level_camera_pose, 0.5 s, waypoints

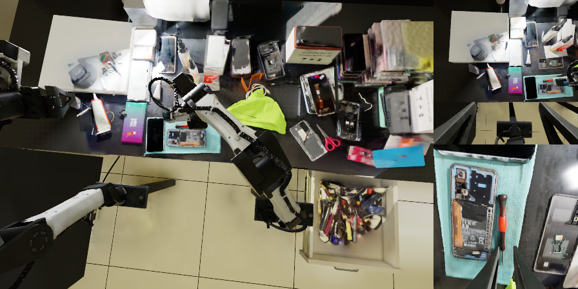R -117 721 186, -25 97 -3, -12 1 99, 22. L -426 435 178, 4 87 48, 100 0 -8, 94. Camera 759, -4 99 13, 100 4 0
R471680297475597497488501599022 L393609294504587548600500492094

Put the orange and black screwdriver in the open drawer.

R470687296475597496489501599022
